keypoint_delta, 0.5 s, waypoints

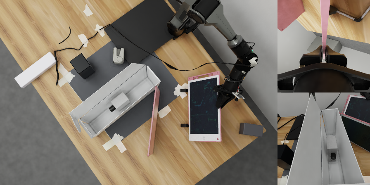R 325 1299 97, -36 54 -76, 84 54 -1, 5. Camera 1483, 0 99 11, 100 0 0

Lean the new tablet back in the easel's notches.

R499513501475484501522517502
